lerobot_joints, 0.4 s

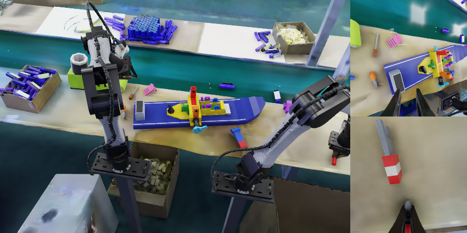R joints -61 118 82 -54 -1 -46, 186 -551 13, 2 1 -100, -27 -96 -2, 9. L joints 24 78 70 -68 33 13, 283 242 190, 40 -42 -81, 0 -89 46, 25. Camera -579 -89 970, 66 12 -74, 19 -98 0
{"right_j1.pos": -61.2, "right_j2.pos": 118.0, "right_j3.pos": 82.5, "right_j4.pos": -54.3, "right_j5.pos": -1.4, "right_j6.pos": -45.8, "right_grip.pos": 10, "left_j1.pos": 23.6, "left_j2.pos": 78.0, "left_j3.pos": 69.9, "left_j4.pos": -67.9, "left_j5.pos": 33.3, "left_j6.pos": 13.5, "left_grip.pos": 27}

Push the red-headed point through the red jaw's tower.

{"right_j1.pos": -61.0, "right_j2.pos": 117.0, "right_j3.pos": 84.3, "right_j4.pos": -57.7, "right_j5.pos": -1.3, "right_j6.pos": -45.8, "right_grip.pos": 0, "left_j1.pos": 23.6, "left_j2.pos": 78.0, "left_j3.pos": 69.9, "left_j4.pos": -67.9, "left_j5.pos": 33.3, "left_j6.pos": 13.5, "left_grip.pos": 36}
